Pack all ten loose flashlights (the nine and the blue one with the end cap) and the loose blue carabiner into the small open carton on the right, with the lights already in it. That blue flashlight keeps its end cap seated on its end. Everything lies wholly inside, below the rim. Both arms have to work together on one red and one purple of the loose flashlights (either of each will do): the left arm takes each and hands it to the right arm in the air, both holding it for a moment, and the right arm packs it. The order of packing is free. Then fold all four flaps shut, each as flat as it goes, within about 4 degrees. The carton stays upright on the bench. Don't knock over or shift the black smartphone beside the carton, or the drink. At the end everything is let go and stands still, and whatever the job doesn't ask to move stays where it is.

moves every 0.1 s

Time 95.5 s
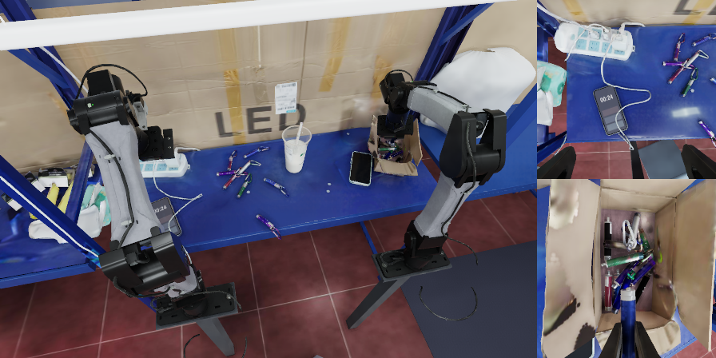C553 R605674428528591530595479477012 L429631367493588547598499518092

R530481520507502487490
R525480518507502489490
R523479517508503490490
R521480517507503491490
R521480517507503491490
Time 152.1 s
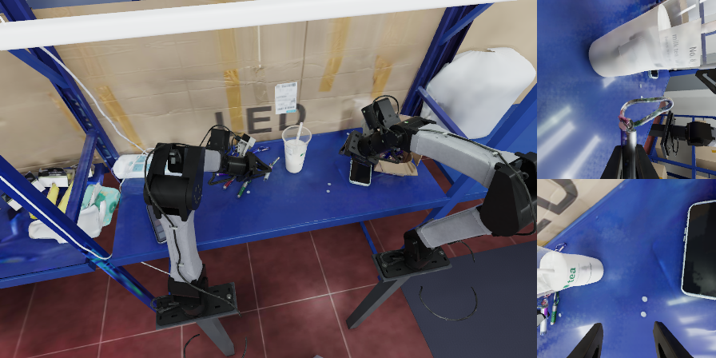C553 R559669404464580548586548485047 L501685400588542522546413481012

R443493484510496535506 L519455488502497469490
R443490484511496535508 L520454487503498470490
R444489484511496535506 L520452487504499472490
R445485484511497536508 L515456489506500477490
R446483484512497536506 L510464490506500481490
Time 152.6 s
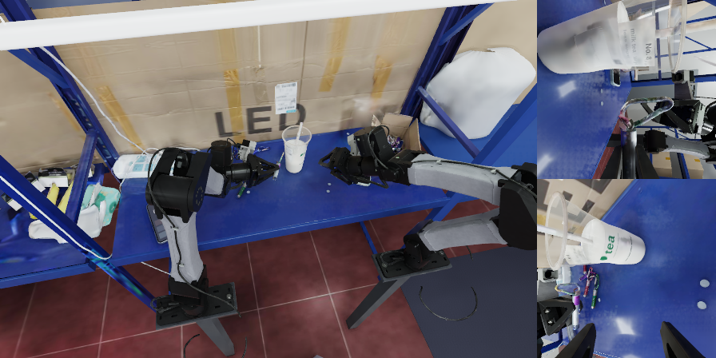C553 R543673395440561552567574491059 L508677396595516527520402490012

R446480483512497537509 L505475492506501488490
R448477483513498537506 L502483492506502492490
R450478484513499537509 L500486493506502495490
R452479483512499537506 L500490492506502497490
R467475490511500530500 L500494492505502498490
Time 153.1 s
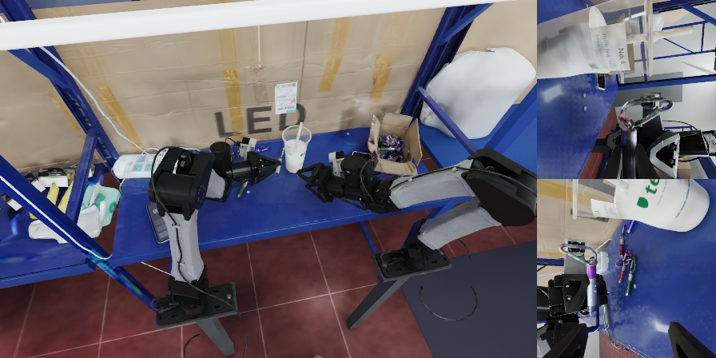C553 R525677386423536553542591499072 L509673397596508528512401489012

R467471495511501528500 L500496491504502499490
R467469497511501527500 L500496493504502499490
R467479493508500522500 L500496495504502499490
R471480497507500518500 L500495498504501499490
R474472502507500517500 L500497499
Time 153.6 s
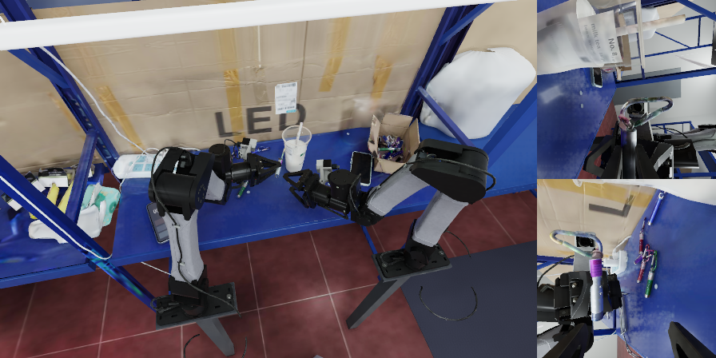C553 R514677385419520556526596504072 L509672395596506526510402485012

R476475504506500514500
R480484500505499510500
R486489497504498508500
R488492496503498507500
R489492496503498506500
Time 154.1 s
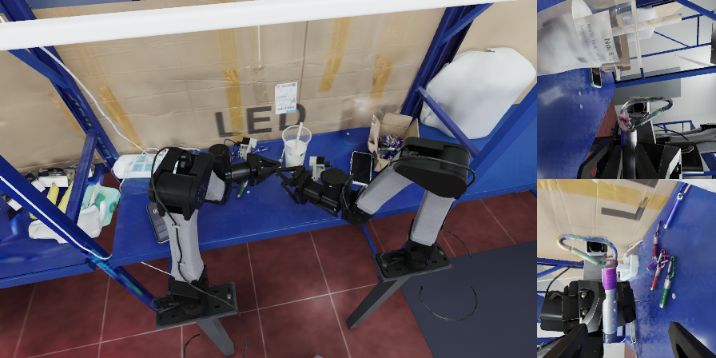C553 R509675387420514558521598506072 L509671395596506526510402484012

R487492496503497506500
R486493496502497506500
R486495496502497505500
R489495495502497505500
R492494493502497505500
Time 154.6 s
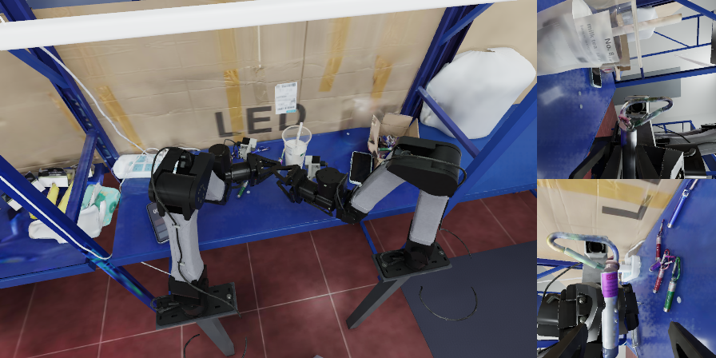C553 R506675388419513558520598506072 L509672395596506526510402484012

R494494493502497505500
R494494493502497505500
R494494493502497505500
R494494493502497505500
R495494494502497504500
R496494495502498503500
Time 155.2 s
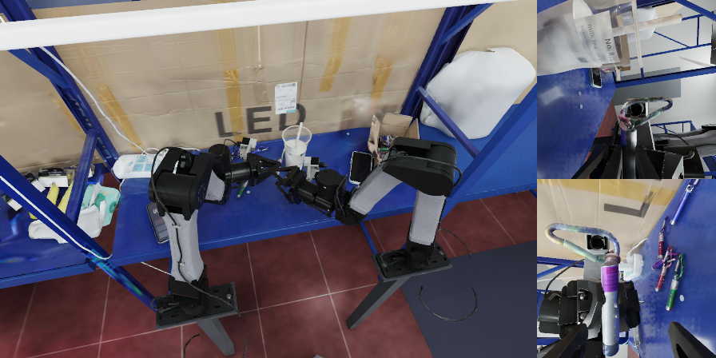C553 R504675387419511557518598507072 L509672395596506526510402484012

R498494497502498503500
R499496498
R499499498
R500501499
R500502499
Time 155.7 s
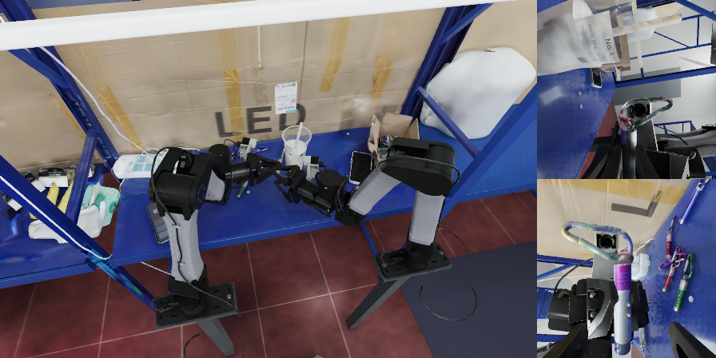C553 R504673387418507557515599509072 L509672395596506526510402484012

R501502499
R501503500
R501503500
R501503500
R501503500
R501502500
R501502500
R501503500
R501502500
R501502500
R501502500
R501502500
R501502500
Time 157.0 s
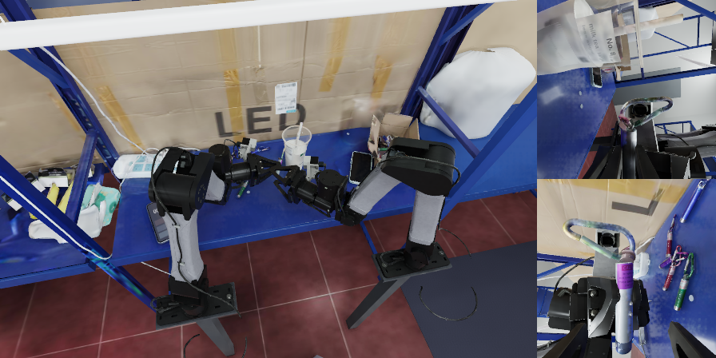C553 R504673387418507556515598509072 L509672395596506526510402484012

R501502500499500499460
R501502500499500499460
R501502500499500499460
R501502500499500499467
R501502500499500499476
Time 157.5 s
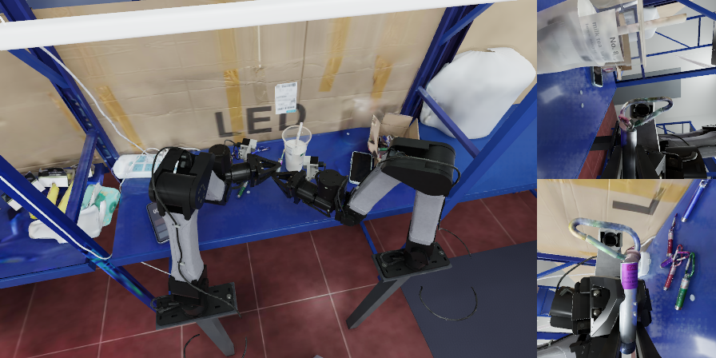C553 R504672387417507556514599509012 L509672394596506526510402485012

R501503500499500498488 L500498500
R501503500499500498488 L499498500
R501503500499500498488 L499498500
R501503500 L500498500
R501503500 L500498500
R501503499 L499498500
R500503499 L499498500
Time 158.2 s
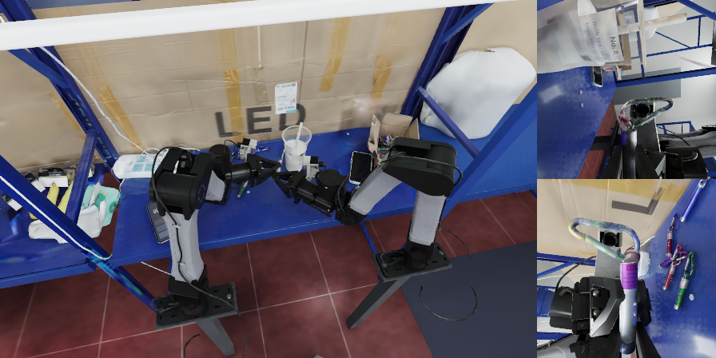C553 R504672387417507556515598509012 L509672394596506526510402485012

R500503500 L499498500
R500503500 L499498501
R500503500 L500498501
R500503500 L500498501
R500502500 L500498500
R500503500 L500498500
R500502500 L500498500
R500502500 L500498500
R500502500 L500498500
R500502500 L500498500
R500502500 L500498500
R500502500 L500498500
L500498500
L500498500
L500498501
L500498501
L500498500
L500498500
L500498501
L500498501
L500498500
L500498500500500500521
L500498501500500500521
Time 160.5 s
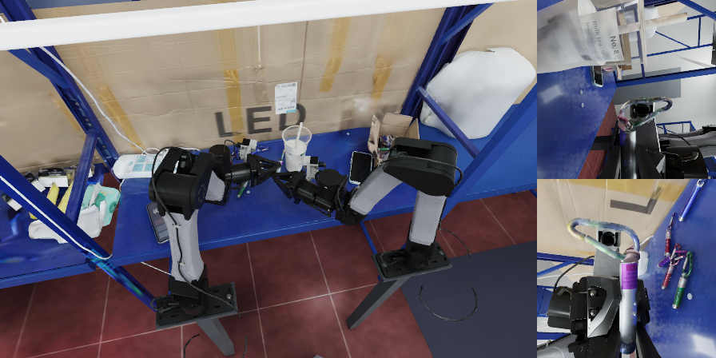C553 R504674386417510556517598508012 L509672394596506526510402485023

L500498501500500500517
R499492500502500504490
R499492500501500504490
R500492501501500504490
R512491499501501503490 L490496507
R525489496501501502490 L479494513500500501500
R537487499498502495490 L470497515503501507500
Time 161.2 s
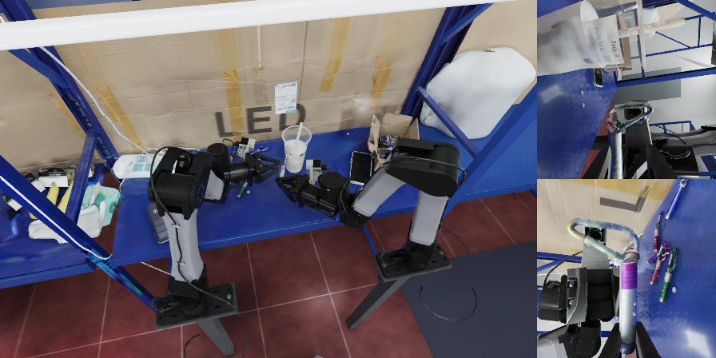C553 R508677385418515555522597506012 L506671397596506527511402484032

R543481507496504490490 L465501514504502513500
R532474511498504492490 L475509503501504514500
R533486510496503486490 L480520494499505517500
R537504509492503478490 L482530488497506520500
R530506507492502481490 L486529487495505516500
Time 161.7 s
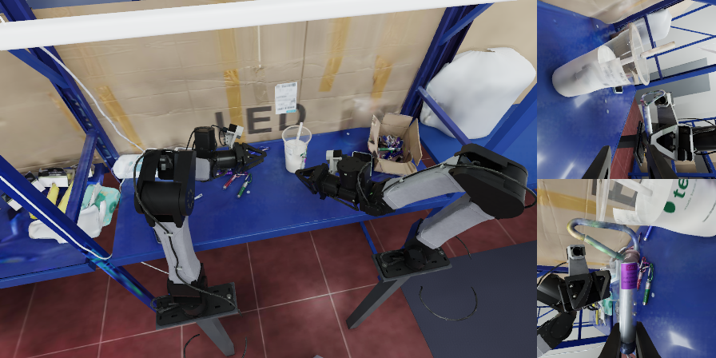C553 R524672389425530559536593499012 L496670402594521528529409472032

R530496508493503482490 L483526487496504518500
R532492508493503480490 L481526486497503521500
R526489508495502485490 L484521488497502517500
R530485508495503484490 L482520488498502519500
R534490508493503481490 L480522486499503521500
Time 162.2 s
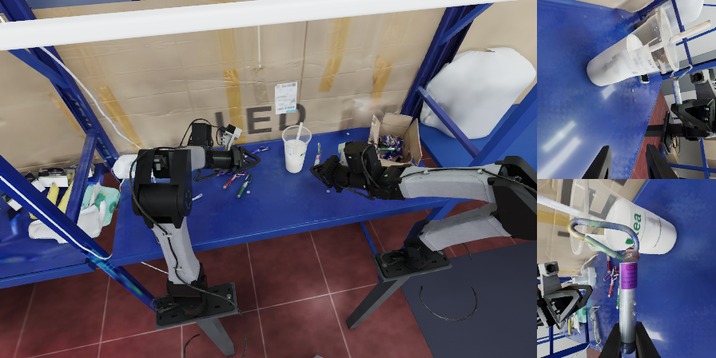C553 R535673392437552558556582488012 L490676401587540527548419467032

R542487511492504478490 L476521489500503524500
R547483511493504477490 L474520489501503526500
R548484508492503475490 L474521488501503527500
R550487506491503474490 L474521487501503527500
R551488506491503474490 L473520488501503527500
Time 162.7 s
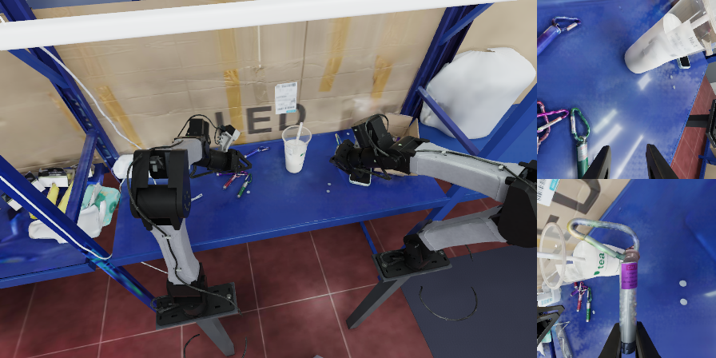C553 R551668398459573555575561476012 L482682401572563530569441458032

R553492507490504473490 L472519489502503527500
R540497503493503479490 L479514490500502520500
R541495504494503479490 L479514490500502520505
R544492506494504478490 L479515489500502521505
R539488510496504481490 L483514488498502517500
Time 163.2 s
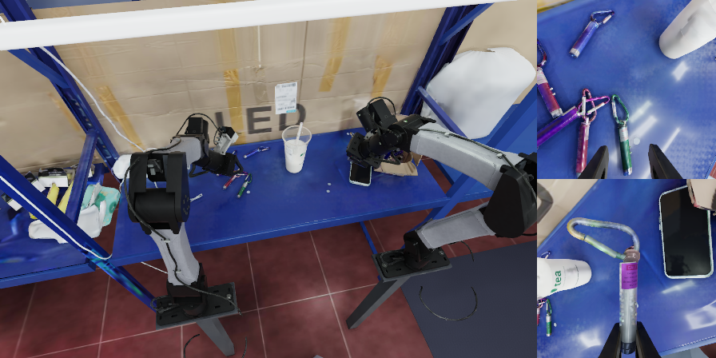C553 R565668401481587546587537467012 L473685402553577536581466453036

R541488513497503482490 L483515487498501516500
R544491513496502482490 L483517486497501516500
R550492518496502481490 L483519484497501517500
R549492521496500482490 L484520484497502517500
R548493522496497484490 L485520484497502516500
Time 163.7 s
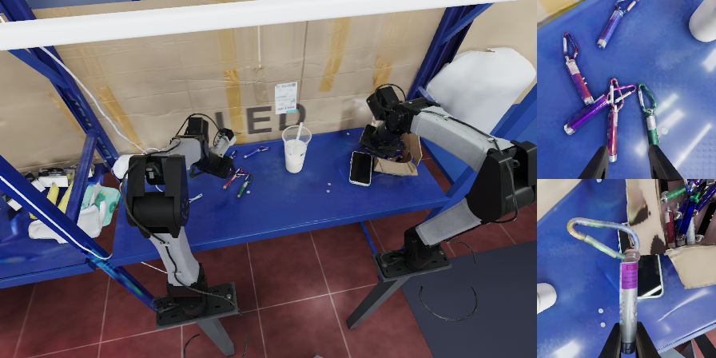C553 R580669408498592539591518462012 L467687402537584539586485451036

R546494523496496485490 L485519486498502516500
R536493518498496488490 L488516488498501512500
R534493518498495488490 L491514490499501510500
R536493521497495488490 L493512492499501508500
R543493526497496487490 L495511492499501507500
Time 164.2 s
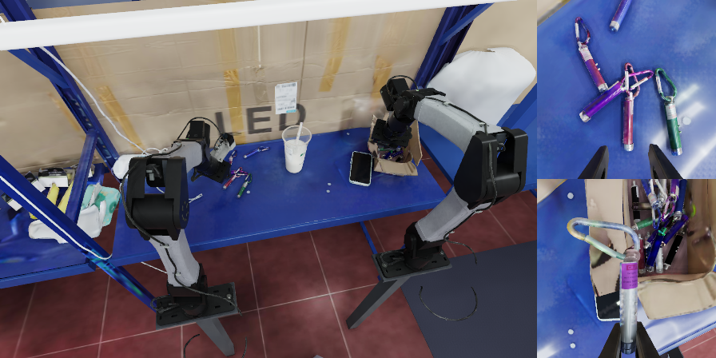C553 R594671416507594533594505466012 L463690401526588540587497450036

R536494521498497489490 L496510492498501505500
R533493517498496490490 L498509492497501504500
R529492516498496490490 L499508491497501502500
R530491518499497491490 L500508491497500501500
R528492515498498491490 L501508491496500501500
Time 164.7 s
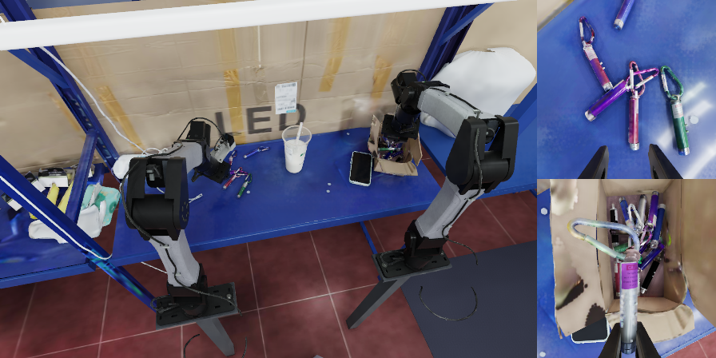C553 R604672423513595529595496470012 L462691401523588541586501449036

R524492511499499492490 L501508490496500501500
R520491509499499493490 L501508491496500500500
R518491507500500494490 L501507492497500500500
R517490507500500494490 L500504494
R517491507500501494490 L500502497
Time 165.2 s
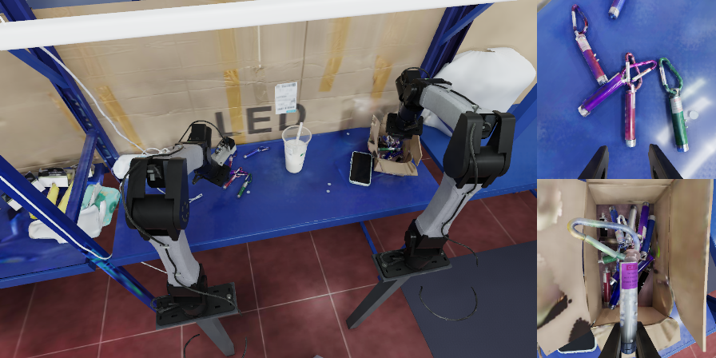C553 R608673426516595528596492473012 L462693399523589539586500449036

R516491507500501494490
R517491507500501494490
R515491506500501495490
R513490504500502495490
R511490502501502496490
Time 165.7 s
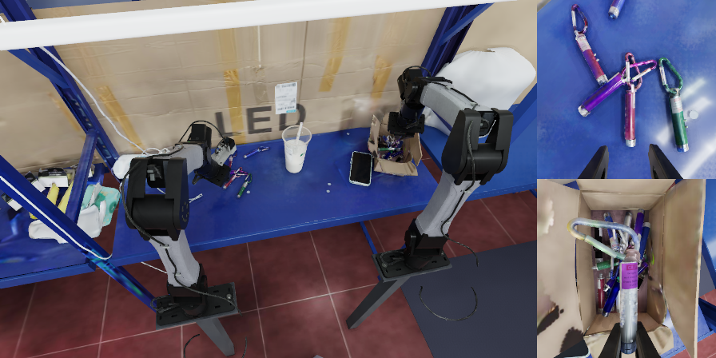C553 R611673428518595528596490474012 L462693399523589539586500449036

R510490501501502496490
R509490501501502496490
R509490500501502496490
R508491501501502497490
R506494500
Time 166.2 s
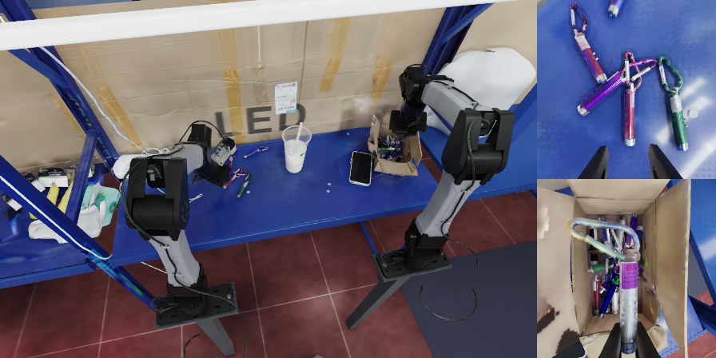C553 R612672429520594528595487473012 L462693399523589539586500449036

R503496500
R501498499
hold
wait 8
R499509500 L500507500
R499518500 L500515499500502500500
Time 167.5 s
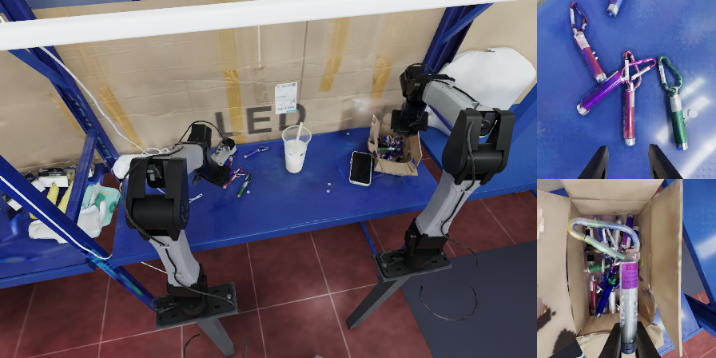C553 R613672428522594527595486472012 L462693398523590538586500449036

R500533499 L500520499
R500543500 L500522501
R501543504 L500521505
R501537508504500500490 L500521506
R502531510504500500490 L500522506
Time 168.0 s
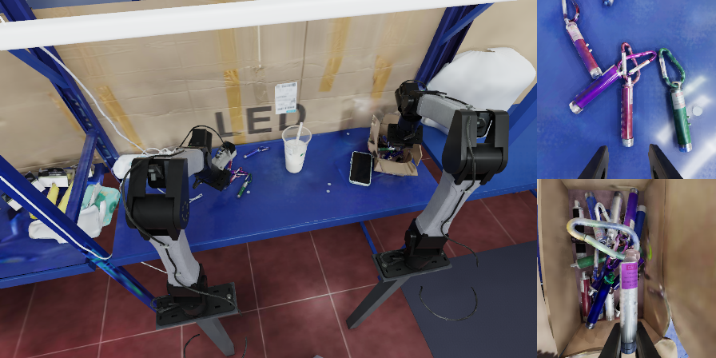C553 R613684425522594525595486472012 L462696397523589538586500448036

R502529509503500500490 L500522504
R502528507 L500520504
R501526505 L500519504
R501524504 L500519503
R501523503 L500519502
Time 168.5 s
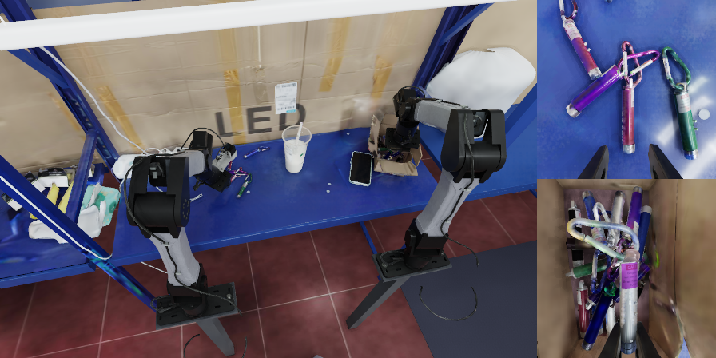C553 R614689427522594527595486472012 L462698398523589539586500448036

R501523502 L500519502
R501524501 L500519502
R501522501 L500518502
R501519501 L500518502
R501516501 L500518502
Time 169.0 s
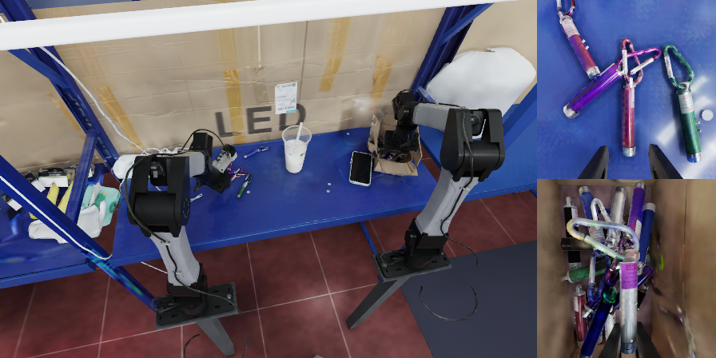C553 R614692427522594528595486472012 L462700398523589539586501448036

R501515500 L500518502
R501515499 L500517501
R500513499 L500516501
R500507500 L500516501
R499502502 L500516501
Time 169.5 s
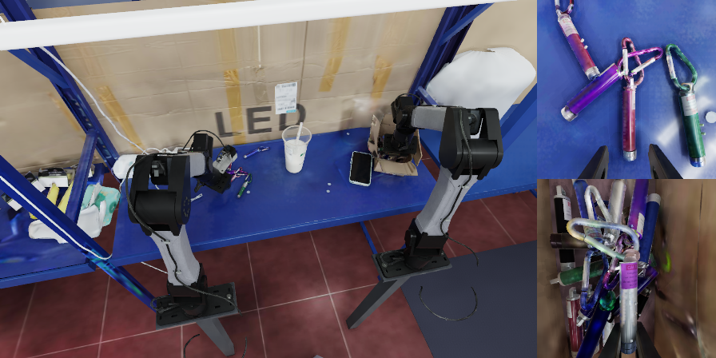C553 R614695427522594527595486472012 L462702398523589539585500448036

L500513500
L501506501
L501500503
L501499502
hold
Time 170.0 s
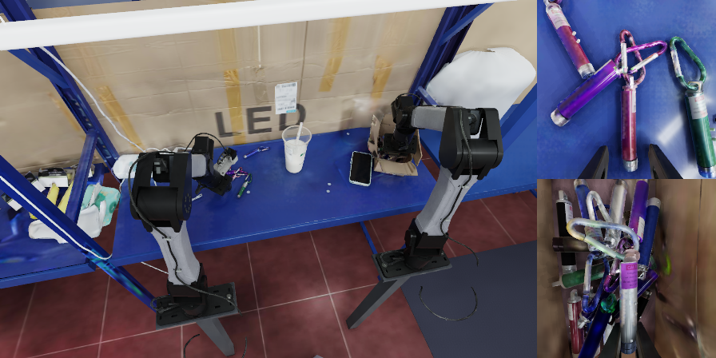C553 R614695428522594528595486472012 L462704398523589538585500447036

hold
hold
hold
R499500499500500501514 L500500500500500500463
R499500499500500501512 L500500500500500500463
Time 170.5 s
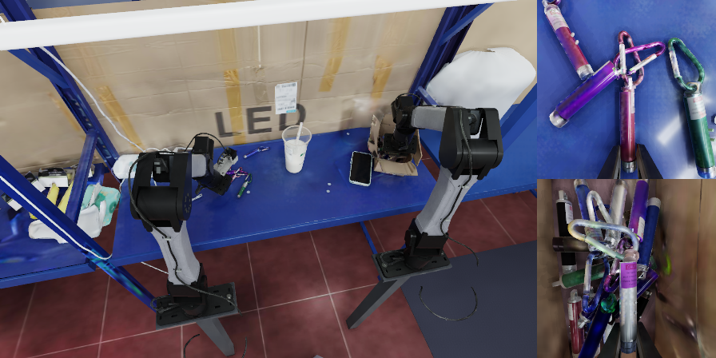C553 R614695428522594527595486472018 L462704398524589538585500447013

R499500499500500501510 L500500500500500500485
L500500500500500500489
L500500500500500500489
L500500500500500500489
R500487500 L500489500
R499474500 L500477500
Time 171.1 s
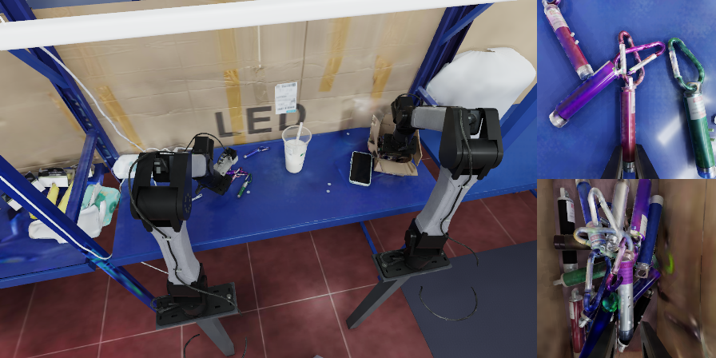C553 R614695427521594527595487472023 L462704398524589538585500447011

R498450500 L505458498498499496490
R496428502 L510439496498499492490
R484428498503499501500 L515441495498498488490
R473439489503498503500 L519454490496497484490
R464456479501498504500 L521473484492496483490
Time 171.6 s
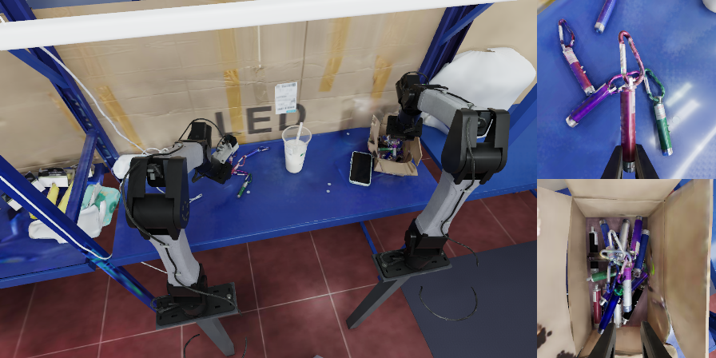C553 R610677430520593531596488474023 L466691399533587537584491446011

R457469478501498506500 L521483482491496482490
R455473481503498507500 L520481486493496482490
R453474483505499508500 L520479489494496482490
R465478486505500506500 L516481490495496486490
R465481485505501508500 L515481489494496486490
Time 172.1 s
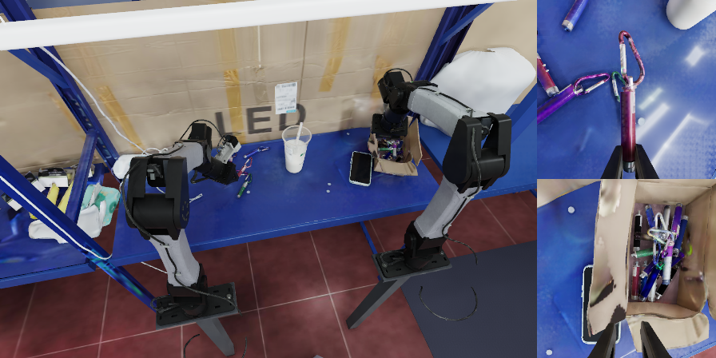C553 R594671425512593534598495479023 L473689395547582531582472450011

R464484482505501509500 L516482489494496485490
R456485479505500511500 L518481487494496483490
R464485482505500510500 L515483488495496486490
R465486483506501514507 L517483487494496484490
R463487483507501518507 L520480488494496482490
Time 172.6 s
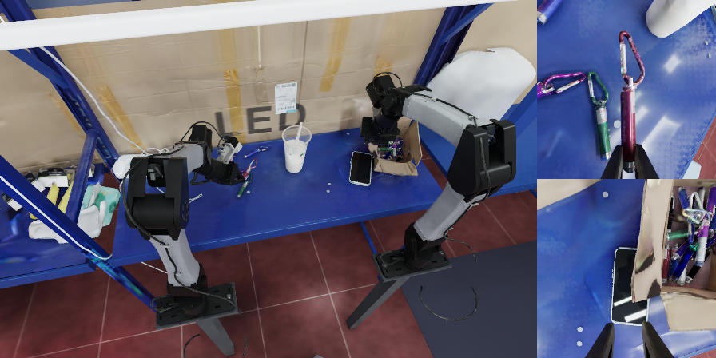C553 R582670418501593536598506481028 L478688392559576527578455455011

R463487485508501518500 L519479490496496482490
R458485487510500522506 L522477490496496479490
R457485488511501525506 L525475491496496477490
R454486486512500529508 L529473491496496474490
R451483487513500531506 L530471491495496473490
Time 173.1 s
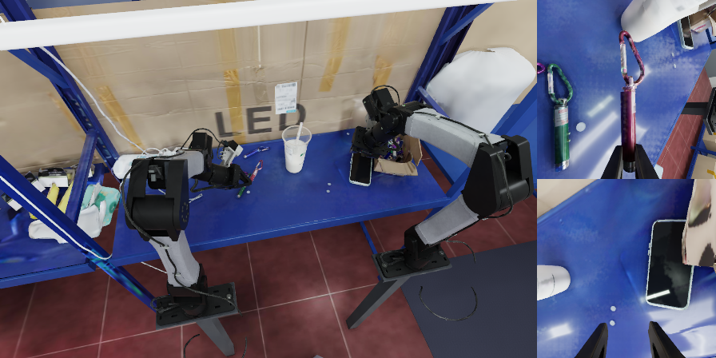C553 R569672409480589540594529483039 L486686388574563523567434465011

R450481488513500532508 L532470491495496472490
R449478490513500533506 L532468492496496471490
R449477490514500534508 L532467493497496471490
R449476491514500534506 L531465494497496471490
R449474491514500535508 L531462496498497471490
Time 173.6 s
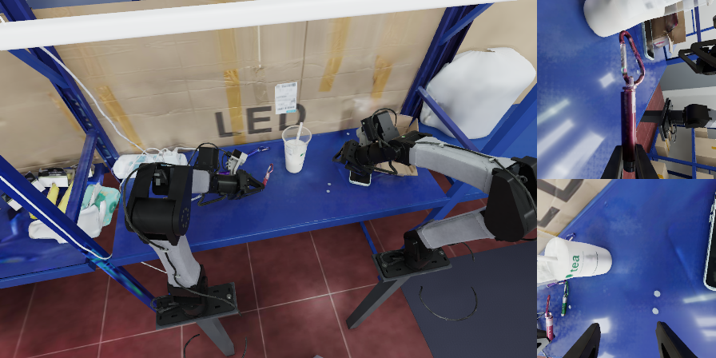C553 R555675400454575547580558487051 L497685382589540523545413479011

R449471492514499536506 L531460497499497471490
R450468492514500536509 L530459498500497472490
R449465491515500537506 L528461498500497473490
R449462491516500538508 L522467500500497478490
R450460491516500539506 L516469501501497482490
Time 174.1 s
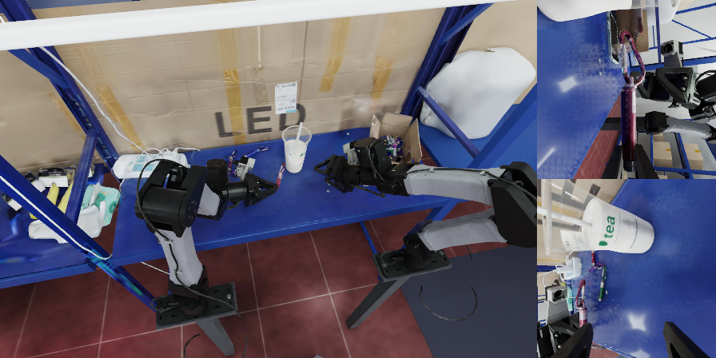C553 R539677392431553550558581493064 L507679379596516524519403488011

R451458492516501539509 L508470504504497488490
R452458493515502539506 L504476505505497492490
R452459496514503536507 L501484505504497495490
R455457501513505534500 L500490504503497497490
R463454506513505530500 L500494503502497498490
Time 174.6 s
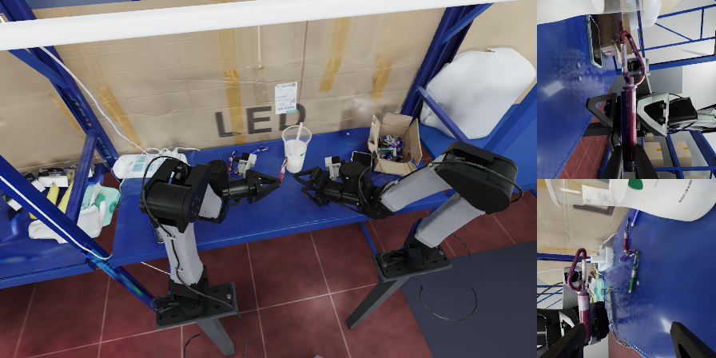C553 R522680386419530550535594501075 L509674379597507525511402485011

R470456509511505525500 L500494503501497499490
R474457512510505521500 L500496502
R474460512508504518500 L500497502
R476465510507503515500 L500497502
R481469508506503513500 L500497501
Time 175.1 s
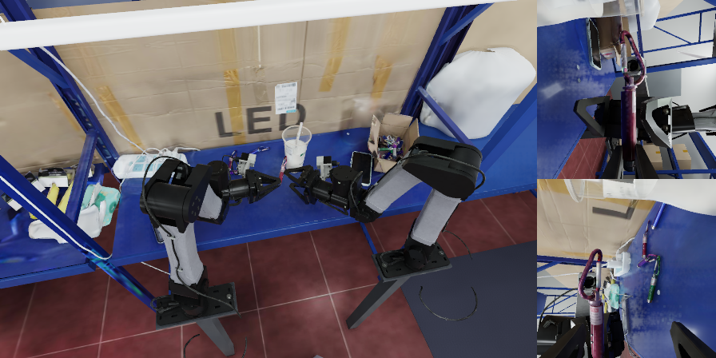C553 R515677388418518554524597505075 L509673380596507526511402486011

R484473506505502511500 L500497501
R484475505504502510500 L500497500
R483476505504501510500 L500497500
R482477504504501509500 L500497500
R483478504504501509500 L500497500
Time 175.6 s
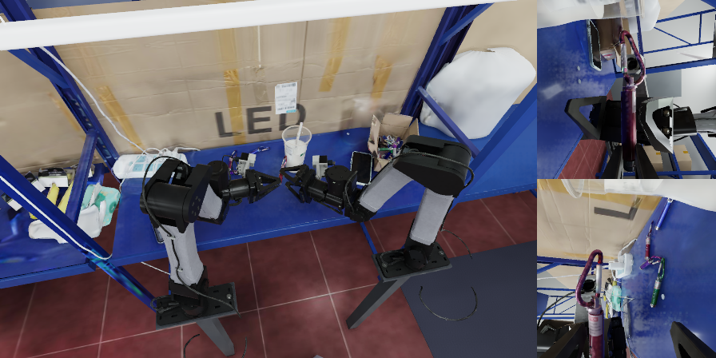C553 R512678389418517554523597506075 L509673380596507527511402486011

R485477503504501509500 L500497500
R488477503503501509500 L500498499
R490476503503501509500
R490476502503501509500
R490476502504501509500
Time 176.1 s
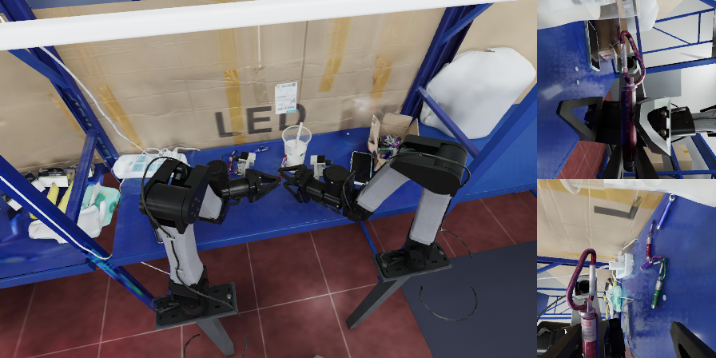C553 R510677390418516554523597506075 L509672380596506527511402485011

R491476502504501509500
R493480502503501508500
R496487502502501505500
R498494501
hold
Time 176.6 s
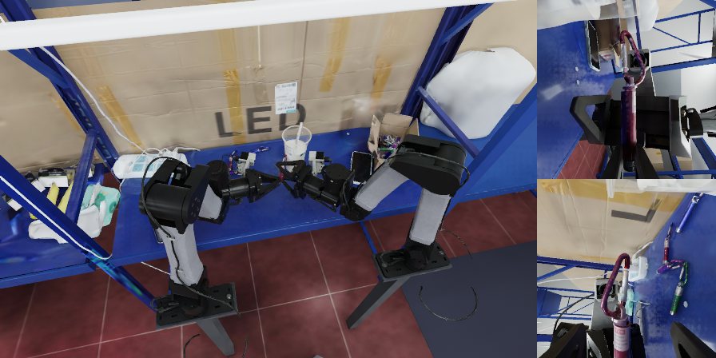C553 R508672390417508556515598509075 L509672380596506527511402485011

hold
hold
hold
R500501500500500499460
R500501500500500499460
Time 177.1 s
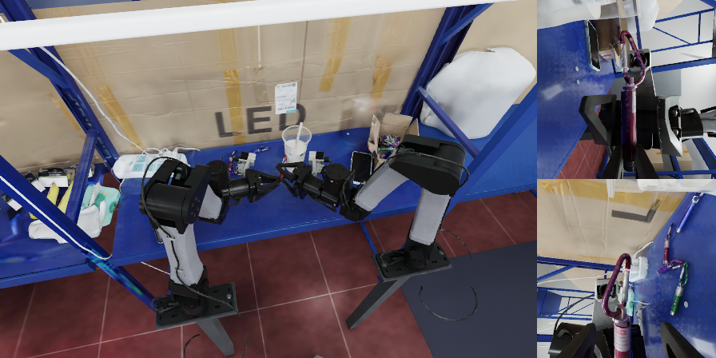C553 R508672390417508556515598509047 L509673380596506527511402485011

R500501500500500499460
R500501500500500499464
R500501499500500499473
R501504500499500498488
R501504500499500499489
R501504500499500499489
R501504500
R501503500
R501504500
R501503500
R501503500
R501503500
R501503499
R501503499
R501503499
R501503500
R501503500
R501503499
R501503500
R501503500
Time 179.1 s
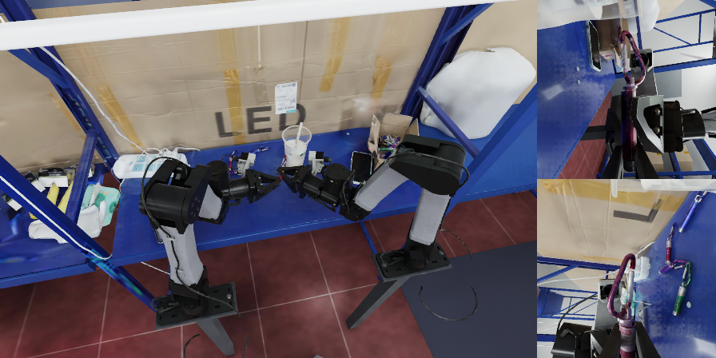C553 R508671390417507556514599509012 L509673380596507527511402486011

R501503499
R501503500
R501503500
R501503500
R501503499
R501503499
R501503499
R501503499
R501503499
R501503499
R501503499
R501503499 L500499501501501500521
R501503499 L500499501501500500521
L500499501501500500517
R498492502502500502490
R498491502502500502490
R497491501502500502490
R509490499 L488498500
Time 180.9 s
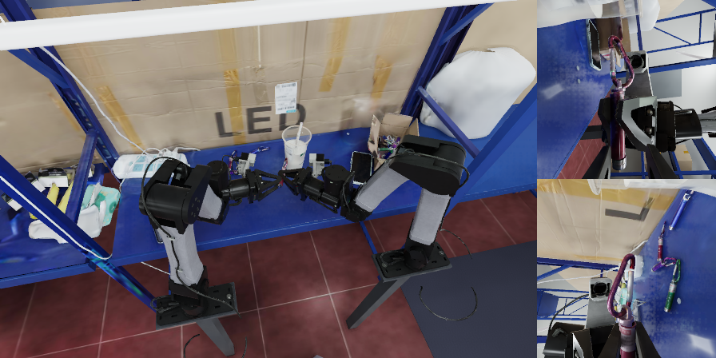C553 R509674390418511556517598507012 L509673380596507527511402486031

R521489497502500500490 L476497499
R535489500499501493490 L466500502505504504500
R541483506497503489490 L462505504507508509500
R530482508498502491490 L474509501504510509500
R529494506495501486490 L481515500504512512500
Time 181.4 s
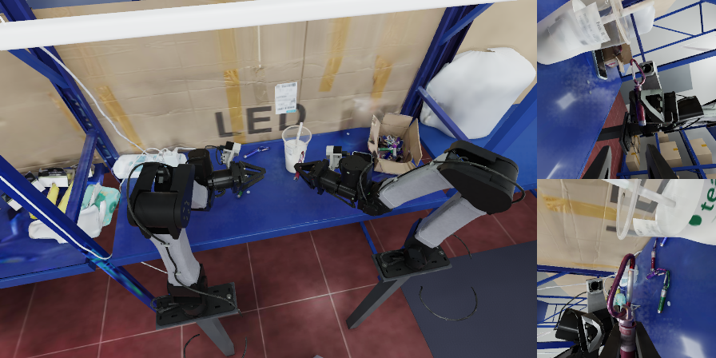C553 R522668391422519559527596505012 L497670385596510526518406470031

R531509506491501479490 L484524497502514514500
R537506509490502476490 L481527500503515516500
R537493511491502477490 L477527501504515518500
R537493510491502476490 L474531500505517520500
R538499508490502475490 L472536498504519522500
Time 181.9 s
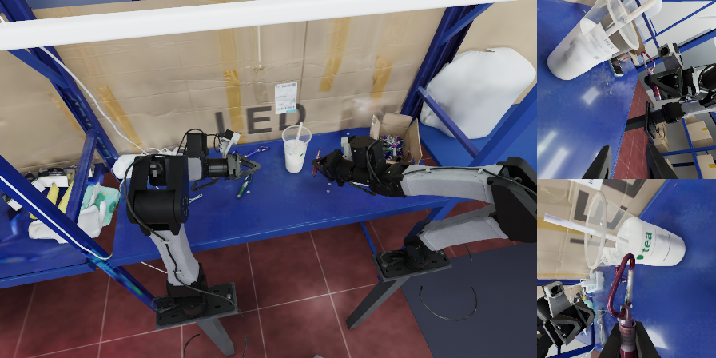C553 R537669396435547560553584492012 L492671393596522519529416453031

R540501506489502474490 L470536496505520524500
R541499506489502475490 L468534495507521526500
R542494507490502476490 L467532493507521526500
R542493507491502476490 L469531489506522526500
R543495508491503475490 L472530485503520524500
